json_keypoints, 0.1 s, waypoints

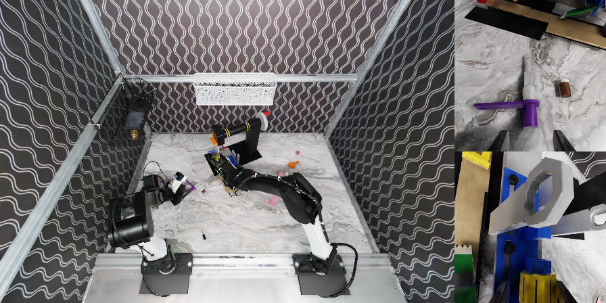R 409 12 75, 75 -12 -65, 36 -75 55, 40. L 317 272 51, 55 -61 -57, -70 -71 8, 40. Camera -125 62 900, 63 0 -78, 0 -100 0
{"right": {"points": [319.4, 26.3, 153.2, 398.5, 34.4, 58.5, 420.2, -10.4, 91.7]}, "left": {"points": [250.9, 345.5, 119.7, 295.5, 251.3, 53.1, 337.7, 293.6, 48.6]}}

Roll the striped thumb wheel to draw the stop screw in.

{"right": {"points": [317.5, 23.2, 146.6, 397.9, 24.0, 52.6, 417.7, -20.0, 88.4]}, "left": {"points": [251.1, 345.7, 119.5, 295.3, 251.9, 52.2, 337.5, 293.8, 47.9]}}
